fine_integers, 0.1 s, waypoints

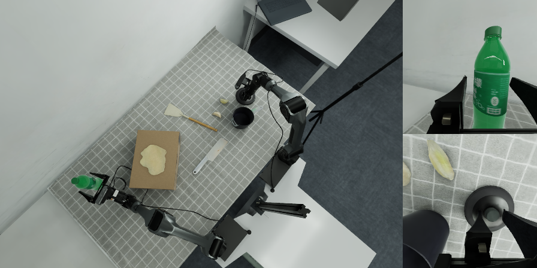R 389 -439 36, 13 2 -99, 21 -98 1, 46. L 645 504 146, 90 29 32, 30 -95 1, 91. Camera 184 188 1273, 18 -20 -96, -74 -67 0
38852,-43886,3633,-31145,-3306,-2097,4605,64525,50365,14616,-16822,-2700,-23419,9073

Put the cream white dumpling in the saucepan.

38913,-43781,4518,-31176,-3308,-2112,4584,64009,50255,12666,-17454,-2798,-22977,9232
